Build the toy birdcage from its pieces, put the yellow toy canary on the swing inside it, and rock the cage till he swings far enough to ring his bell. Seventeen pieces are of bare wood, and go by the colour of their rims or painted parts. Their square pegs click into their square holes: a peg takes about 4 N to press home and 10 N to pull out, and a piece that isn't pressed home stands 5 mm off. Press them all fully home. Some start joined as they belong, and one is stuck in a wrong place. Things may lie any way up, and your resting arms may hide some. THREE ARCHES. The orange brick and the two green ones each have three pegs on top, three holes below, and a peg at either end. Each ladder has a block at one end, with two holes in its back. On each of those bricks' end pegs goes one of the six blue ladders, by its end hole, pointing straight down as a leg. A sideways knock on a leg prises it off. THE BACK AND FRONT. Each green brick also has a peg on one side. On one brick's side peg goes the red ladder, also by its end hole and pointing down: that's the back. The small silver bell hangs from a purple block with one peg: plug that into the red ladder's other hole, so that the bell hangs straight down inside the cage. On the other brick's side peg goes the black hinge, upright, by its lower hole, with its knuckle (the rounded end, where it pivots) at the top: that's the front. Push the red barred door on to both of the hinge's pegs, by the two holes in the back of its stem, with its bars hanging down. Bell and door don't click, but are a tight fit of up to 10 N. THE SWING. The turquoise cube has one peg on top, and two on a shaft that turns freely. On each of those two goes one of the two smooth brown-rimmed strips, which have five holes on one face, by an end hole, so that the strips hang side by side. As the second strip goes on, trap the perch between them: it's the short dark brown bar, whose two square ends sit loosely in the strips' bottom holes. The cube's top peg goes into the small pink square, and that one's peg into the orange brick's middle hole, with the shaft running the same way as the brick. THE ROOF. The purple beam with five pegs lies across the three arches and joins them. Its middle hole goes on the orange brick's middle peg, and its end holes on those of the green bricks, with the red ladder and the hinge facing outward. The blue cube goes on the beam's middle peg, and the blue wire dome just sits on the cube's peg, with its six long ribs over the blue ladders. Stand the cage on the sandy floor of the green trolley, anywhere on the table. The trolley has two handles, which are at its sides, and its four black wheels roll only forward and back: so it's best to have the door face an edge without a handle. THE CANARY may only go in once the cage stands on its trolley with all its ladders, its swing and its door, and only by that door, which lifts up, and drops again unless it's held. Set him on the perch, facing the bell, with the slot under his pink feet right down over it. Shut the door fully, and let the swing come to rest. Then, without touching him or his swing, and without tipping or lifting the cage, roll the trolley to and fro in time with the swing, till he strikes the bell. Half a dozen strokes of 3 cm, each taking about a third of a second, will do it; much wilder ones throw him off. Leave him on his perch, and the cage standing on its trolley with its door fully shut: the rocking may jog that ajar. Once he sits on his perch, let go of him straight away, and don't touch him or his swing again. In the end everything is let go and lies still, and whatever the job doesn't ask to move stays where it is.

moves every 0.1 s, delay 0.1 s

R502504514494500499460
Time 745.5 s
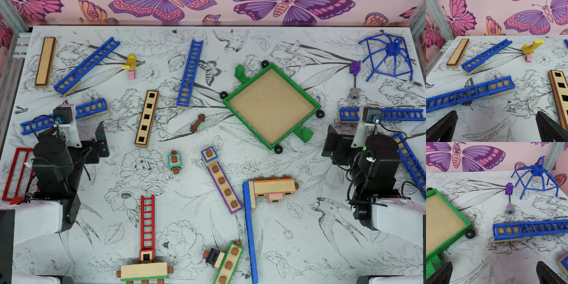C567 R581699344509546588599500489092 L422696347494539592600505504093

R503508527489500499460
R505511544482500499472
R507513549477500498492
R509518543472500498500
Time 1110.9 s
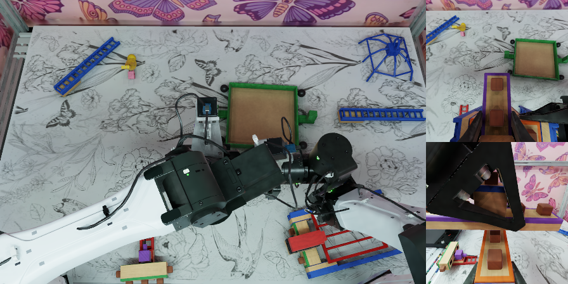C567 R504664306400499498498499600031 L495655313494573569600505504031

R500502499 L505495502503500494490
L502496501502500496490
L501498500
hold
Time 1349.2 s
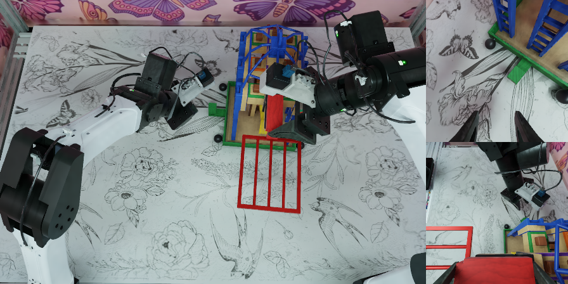C567 R526651328429570510511496599076 L486703363543581540551514415043

L512507487489535484500
L511502491492533481500
L509501493494530479500
L508500496496527478500
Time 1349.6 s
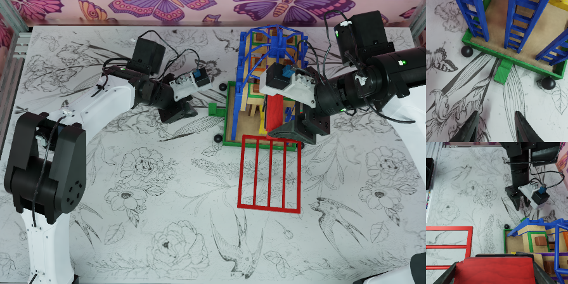C567 R526651328429570510511496599076 L488705363561577517525501403043

L509502495497524477500
L510502495498522477500
L510501495499519478500
L510500496500516479500
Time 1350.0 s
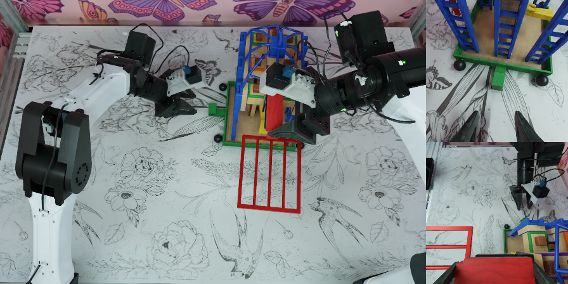C567 R526651328429570510511496599076 L489706364575566502506497400043

L508499498501513482500
L508498501503511484500
L506499501502508487500
L504500499500506490500
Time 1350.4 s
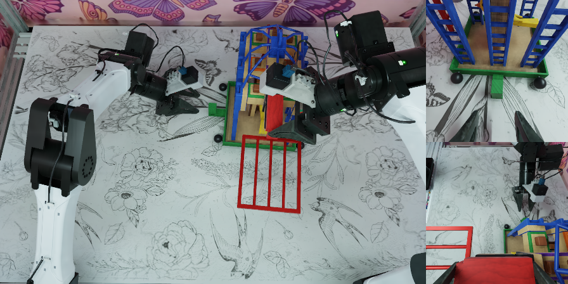C567 R526651328429570510511496599076 L491706365582557496495500400043

L502501498498504492500
L501501499498503493500
L501502499497502493500
L500503499497502493500
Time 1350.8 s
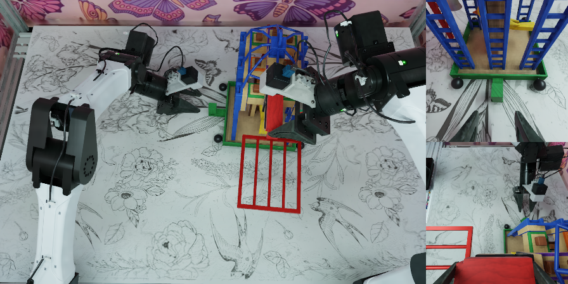C567 R526651328429570510511496599076 L491705365584555494492502400043

L500503499497501494500
L500501498498501496500
L502498499
L502497499
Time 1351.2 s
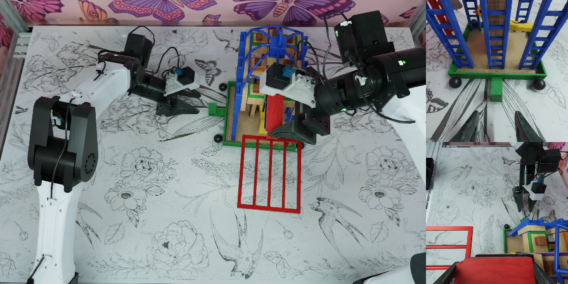C567 R526651328429570510511496599076 L491706365586551492491500400043

L502498500
hold
hold
hold
